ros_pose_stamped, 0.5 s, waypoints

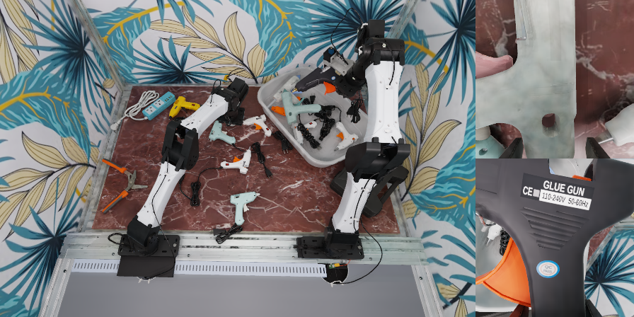R 445 -332 304, 44 -3 -90, 61 -72 32, 44. L 515 38 32, 34 -3 -94, -15 -99 -2, 50. Camera -167 -9 928, 49 2 -87, 2 -100 -2
right_pose: {position: {x: 0.4452, y: -0.3324, z: 0.3041}, orientation: {x: 0.906, y: 0.359, z: 0.204, w: 0.096}}
right_gripper: {position: 0.0441}
left_pose: {position: {x: 0.5152, y: 0.0379, z: 0.0317}, orientation: {x: 0.983, y: -0.074, z: 0.171, w: 0.001}}
left_gripper: {position: 0.0500}

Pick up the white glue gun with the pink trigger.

right_pose: {position: {x: 0.4313, y: -0.4132, z: 0.2458}, orientation: {x: 0.720, y: 0.679, z: 0.111, w: 0.094}}
right_gripper: {position: 0.0000}
left_pose: {position: {x: 0.5210, y: 0.0400, z: 0.0175}, orientation: {x: 0.982, y: -0.069, z: 0.174, w: 0.009}}
left_gripper: {position: 0.0496}
